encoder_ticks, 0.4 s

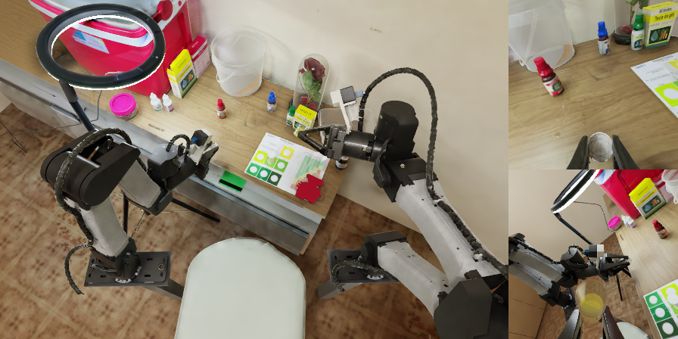R joints 9 51 33 -1 -58 29, 234 -127 251, 36 92 -17, 61 -36 -71, 19. L joints -27 105 17 71 11 12, 327 105 54, 75 -59 -30, -65 -75 -15, 22. Camera -147 -20 827, 46 1 -89, -1 -100 -1
2151,2633,2425,2040,1384,2383,19,1739,3247,2240,2852,2168,2186,22

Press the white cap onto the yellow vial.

2151,2633,2425,2040,1384,2383,5,1742,3209,2286,2901,2288,2377,17
